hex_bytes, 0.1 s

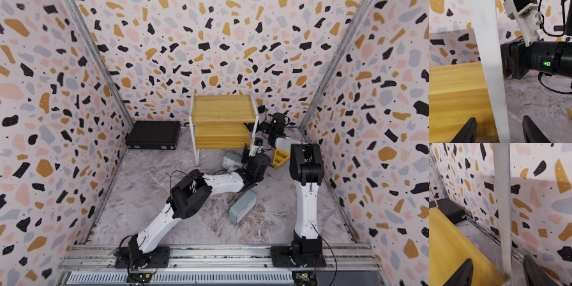R 185 620 735, -75 6 65, 66 4 75, 50. L 181 628 543, 3 9 100, 100 8 -4, 50. Camera 807, 0 75 67, 100 0 0

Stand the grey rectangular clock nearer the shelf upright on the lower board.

7D37B570383B7E185176B8257C47587727F279C76A
